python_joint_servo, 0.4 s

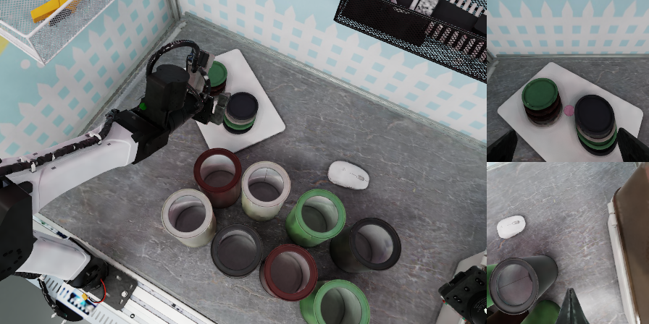R joints -2 74 74 -58 -2 13, 323 -311 221, 53 2 -85, -21 -97 -15, 0. L joints -6 92 56 6 -5 -4, 471 272 155, 86 0 -50, 1 -100 1, 100. Camera 135 5 762, 33 17 -93, 48 -88 2
right.servo_j([-0.041, 1.293, 1.292, -1.006, -0.042, 0.222])
right.gripper.move(0.000)
left.servo_j([-0.100, 1.602, 0.971, 0.113, -0.087, -0.074])
left.gripper.move(0.100)

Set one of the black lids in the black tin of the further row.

right.servo_j([-0.100, 1.446, 1.514, -1.298, -0.005, 0.004])
left.servo_j([-0.153, 2.015, 1.646, -0.585, -0.015, -0.016])
